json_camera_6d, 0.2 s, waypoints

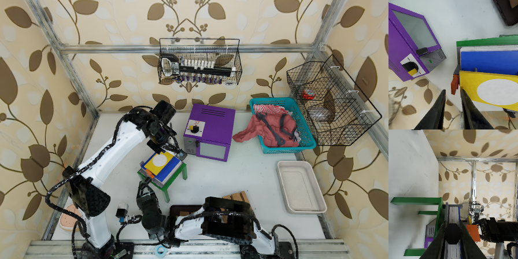R -199 215 789, -40 -71 59, -3 -63 -78, 20. L -104 67 821, 17 39 90, -64 75 -20, 26. Camera 907, -1 -63 -78
{"right": {"position": [-0.199, 0.215, 0.789], "rotation": [-0.917, 0.325, -0.230, -0.028, -0.629, -0.777], "gripper": 0.020}, "left": {"position": [-0.104, 0.067, 0.821], "rotation": [0.753, 0.539, -0.379, -0.635, 0.746, -0.201], "gripper": 0.026}}

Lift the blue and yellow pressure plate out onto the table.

{"right": {"position": [-0.198, 0.215, 0.789], "rotation": [-0.919, 0.324, -0.223, -0.032, -0.628, -0.777], "gripper": 0.012}, "left": {"position": [-0.118, 0.064, 0.779], "rotation": [0.979, -0.055, -0.195, -0.027, 0.918, -0.396], "gripper": 0.039}}
